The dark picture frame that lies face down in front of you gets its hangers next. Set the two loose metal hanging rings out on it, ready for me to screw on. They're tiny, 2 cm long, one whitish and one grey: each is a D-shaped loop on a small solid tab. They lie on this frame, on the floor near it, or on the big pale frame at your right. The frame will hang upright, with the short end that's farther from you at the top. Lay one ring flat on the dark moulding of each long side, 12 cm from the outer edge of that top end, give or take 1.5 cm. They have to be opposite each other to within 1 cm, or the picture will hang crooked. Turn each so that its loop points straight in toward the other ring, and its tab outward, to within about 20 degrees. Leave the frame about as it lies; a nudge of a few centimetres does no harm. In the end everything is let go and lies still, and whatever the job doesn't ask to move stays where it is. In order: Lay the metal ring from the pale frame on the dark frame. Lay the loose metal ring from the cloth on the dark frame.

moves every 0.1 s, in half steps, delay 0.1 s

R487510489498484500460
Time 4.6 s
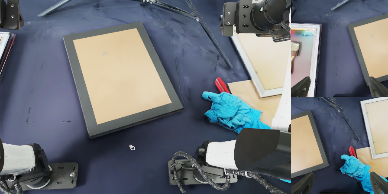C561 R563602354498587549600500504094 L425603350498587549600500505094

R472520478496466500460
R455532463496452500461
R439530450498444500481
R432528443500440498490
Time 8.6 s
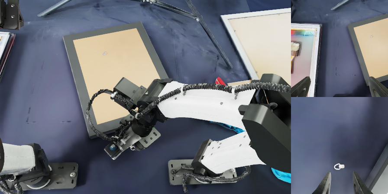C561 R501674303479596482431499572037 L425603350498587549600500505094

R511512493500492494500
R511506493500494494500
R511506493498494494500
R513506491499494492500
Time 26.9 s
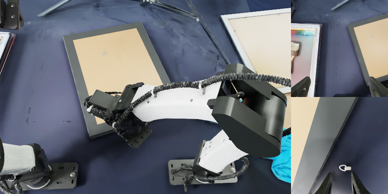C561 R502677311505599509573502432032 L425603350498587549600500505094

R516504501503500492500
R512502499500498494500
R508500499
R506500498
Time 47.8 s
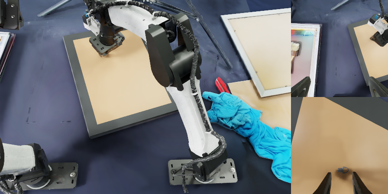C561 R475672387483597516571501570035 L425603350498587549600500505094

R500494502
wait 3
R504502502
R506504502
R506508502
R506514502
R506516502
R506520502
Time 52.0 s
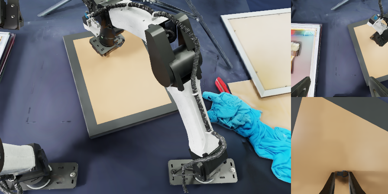C561 R475674388481597518571501570022 L425603350498587549600500505094

R502502498498500498492
R502502498498500498492
R502502498498500498495
R502502498498500498495
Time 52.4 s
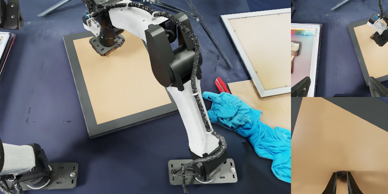C561 R475674388481597518571501570018 L425603350498587549600500505094

R502502498498500498506
hold
hold
hold
hold
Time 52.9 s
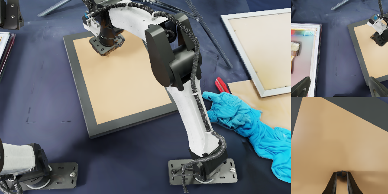C561 R475674388481597517571501570018 L425603350498587549600500505094

hold
R500482500
R500464500
R480456493504514502500
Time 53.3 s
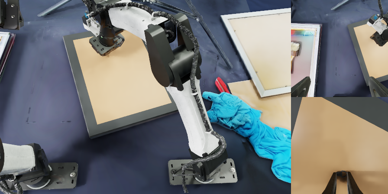C561 R475674388482597517571501571018 L425603350498587549600500505094

R461448487508528507500
R439450480511540509500
R418450474513546509500
R431452483513540509500
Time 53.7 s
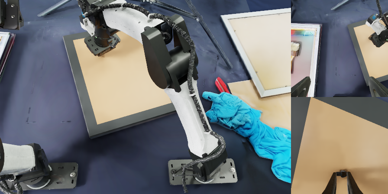C561 R470673385483597518577502563018 L425603350498587549600500505094

R436462491514542507500
R452478495512544505500
R454484495512542503500
R472482494510534503500
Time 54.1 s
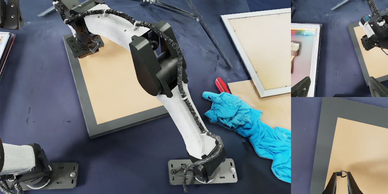C561 R458670382483595525586502551018 L425603350498587549600500505094

R472480494510528503500
R478480498510526503500
R480484505512526503500
R482488501510522503500
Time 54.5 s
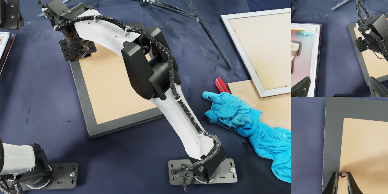C561 R453672380486595528591502541018 L425603350498587549600500505094

R482486499510520503500
R480480503512518503500
R480478503512518503500
R482482501510516503500
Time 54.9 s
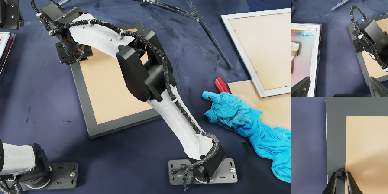C561 R451674379488595530594501535018 L425603350498587549600500505094

R488482501510514503500
R494484502508512501500
R496482502506510500500
R496484502506508500500
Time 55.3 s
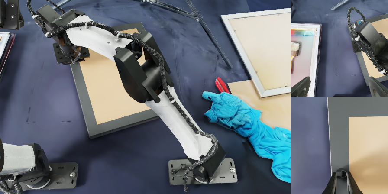C561 R449674379488594532595501531018 L425603350498587549600500505094

R496484502506506500500
R498482502506506500500
R498484502506504500500
R498484502
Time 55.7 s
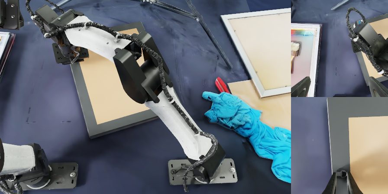C561 R449674379489594533596501530018 L425603350498587549600500505094

R500484502
R500486504
R500486502
R498486502
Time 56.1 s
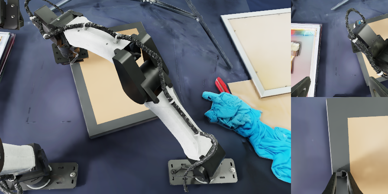C561 R449674379490593534596500529018 L425603350498587549600500505094

R498486502
R498486502
R498488502
R498488502
R498488502
R498488502
R498488502
R498488502
R498488502
R498488502
R498490502
R498492500
R500498500
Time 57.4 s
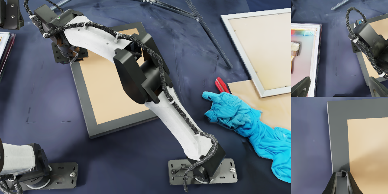C561 R449673379490593535596500528018 L425603350498587549600500505094

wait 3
R502508498
R502514498
R502514498
R502514498
R504514498498500500514
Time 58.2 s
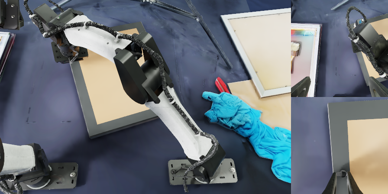C561 R449672379489593535596500528018 L425603350498587549600500505094

R504514498498500500510
R502514498498500500505
R502514498
R500512500
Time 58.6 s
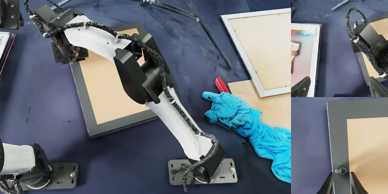C561 R449673379490593535596500528028 L425603350498587549600500505094

R500508500
R496502504
R494500504
R494498502
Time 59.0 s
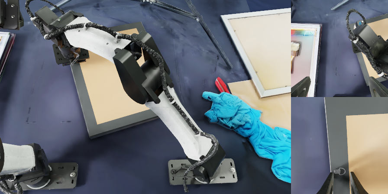C561 R450674379491594534596499529028 L425603350498587549600500505094

R496498502
hold
hold
hold
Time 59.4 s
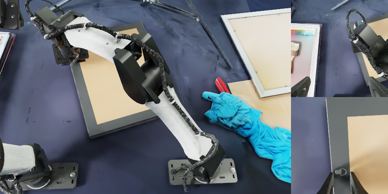C561 R449674379490593534596500529028 L425603350498587549600500505094

R498488500
R498476500
R502446498500500500509
R508420495500500498509
R528394478498500496529
R549380459496500494524
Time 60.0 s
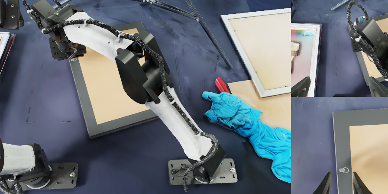C561 R447666380486592537596503529042 L425603350498587549600500505094

R573380439495500492513
R584390426495500492500
R579436429493500489500
R560480442491500487500
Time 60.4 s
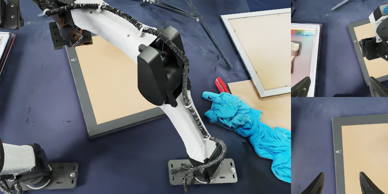C561 R455644374484591538596505529060 L425603350498587549600500505094

R541512457491500485500
R533528464491500485500
R529522466491500487500
R524506472495500492500
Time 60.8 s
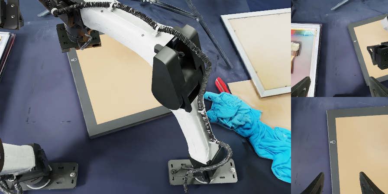C561 R461643369487592536596502529060 L425603350498587549600500505094

R520496475496500494500
R522496473496500494500
R522502473496500494500
R518508475496500494500
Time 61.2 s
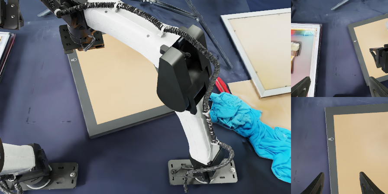C561 R464641367487592536596502529060 L425603350498587549600500505094

R511510481496500494500
R505510486496502494500
R503510490498502494500
R503510490498502494500
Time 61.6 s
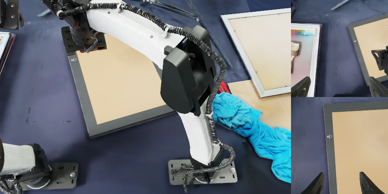C561 R465641365487593536596502529060 L425603350498587549600500505094

R505510490498500494500
R507510492498500494500
R508510495498502494500
R510510497498502494500
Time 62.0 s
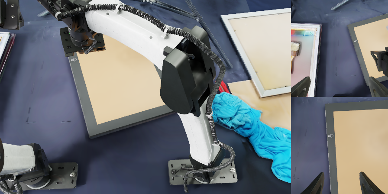C561 R464641364487593535596502529060 L425603350498587549600500505094

R510510497498502494500
R508508499
R506508498
R502506498
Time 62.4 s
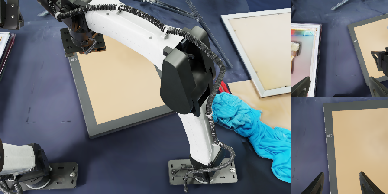C561 R465641364488593536596501529060 L425603350498587549600500505094

R500506500
R500504500
R500504500
R498504502
